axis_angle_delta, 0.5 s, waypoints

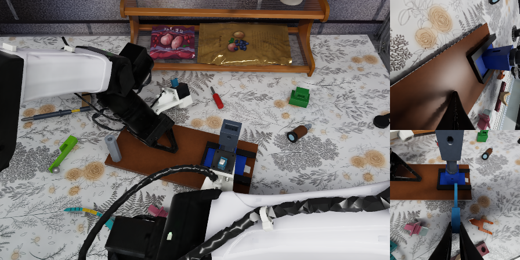R 172 -40 84, 64 -21 -74, -30 -95 1, 14. L 338 41 25, -18 -58 -79, -67 -52 53, 0. Camera -30 4 590, 59 -2 -81, -2 -100 1

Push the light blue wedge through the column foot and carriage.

right position: -0.2 1.0 -3.8; rotation: -0.14 -0.98 0.17 6.3; gripper: 0.0
left position: -0.3 0.4 -1.3; rotation: 0.99 0.05 -0.12 2.4
